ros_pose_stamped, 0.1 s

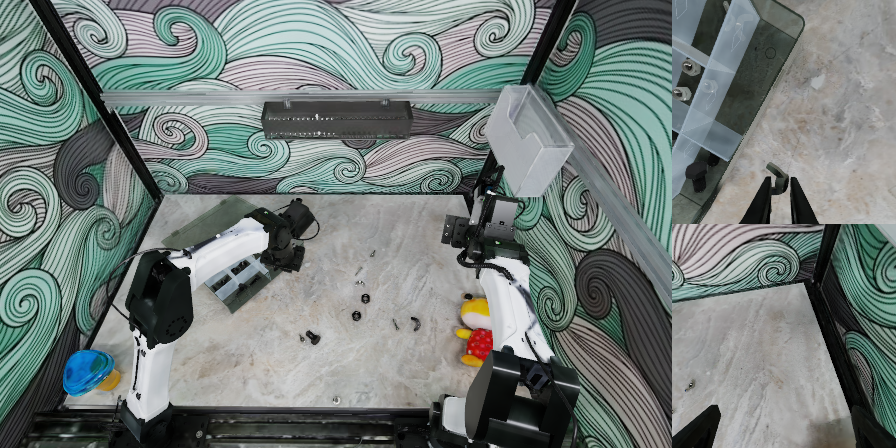R 400 -400 245, 76 -15 -64, -20 -98 0, 92. L 388 65 101, 26 5 -96, -19 -98 -11, 13. Camera -109 -85 866, 64 1 -76, 1 -100 -1
right_pose: {position: {x: 0.4000, y: -0.3996, z: 0.2447}, orientation: {x: 0.900, y: -0.090, z: 0.425, w: 0.041}}
right_gripper: {position: 0.0916}
left_pose: {position: {x: 0.3878, y: 0.0647, z: 0.1008}, orientation: {x: -0.985, y: 0.104, z: -0.129, w: 0.041}}
left_gripper: {position: 0.0132}

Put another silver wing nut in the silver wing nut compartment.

right_pose: {position: {x: 0.3999, y: -0.3995, z: 0.2447}, orientation: {x: 0.900, y: -0.090, z: 0.425, w: 0.041}}
left_pose: {position: {x: 0.4268, y: 0.0682, z: 0.1144}, orientation: {x: -0.972, y: 0.174, z: -0.157, w: 0.026}}
left_gripper: {position: 0.0000}
